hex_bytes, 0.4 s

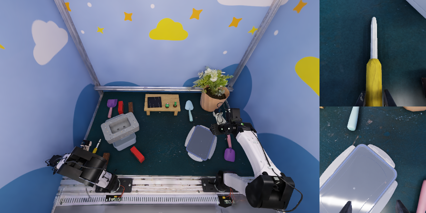R 364 717 410, -8 87 49, 98 -1 18, 48. L -412 850 284, 11 78 62, 99 -2 -15, 18. Camera 880, 2 78 63, 100 -2 0

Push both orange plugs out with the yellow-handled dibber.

8008008008008008007D07B37FC84F7FC80B7FFFFF
